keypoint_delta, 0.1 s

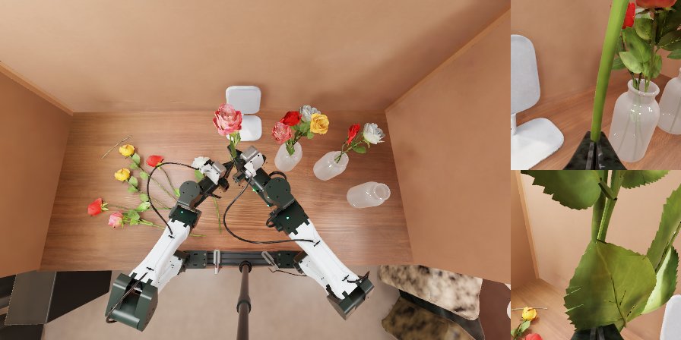R -43 571 200, -68 -4 74, 74 3 68, 3. L -47 721 203, 70 9 71, 72 -6 -70, 4. Camera 998, 4 97 24, 100 -4 0

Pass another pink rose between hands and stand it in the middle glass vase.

R500500501504500504498499498 L497500498521498479478502520
